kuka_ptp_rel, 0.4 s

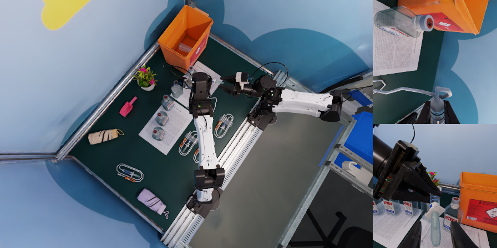R joints 19 35 13 22 -4 -1, 274 -200 238, 93 38 0, 38 -93 1, 34. L joints -48 119 112 -31 17 -79, 345 -165 238, 28 -76 -59, 23 -54 81, 17. Camera 211 167 941, 11 -14 -98, -80 -60 0

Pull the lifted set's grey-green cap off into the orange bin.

R: PTP_REL {A1 -0.18, A2 1.16, A3 0.00, A4 0.48, A5 -0.79, A6 0.00}
R: GRIP(4.2)
L: PTP_REL {A1 0.00, A2 0.00, A3 0.06, A4 -0.01, A5 -0.02, A6 0.02}
L: GRIP(0.0)
